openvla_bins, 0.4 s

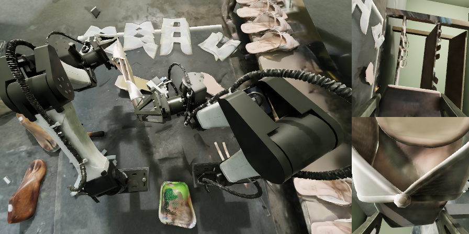R -109 -7 449, -96 27 -7, 0 26 96, 77. L -228 -285 569, 83 -53 19, -5 -41 -91, 76. Camera 745, 4 -30 -95

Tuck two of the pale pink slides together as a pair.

124 121 129 127 128 127 140 132 135 125 129 127 126 140
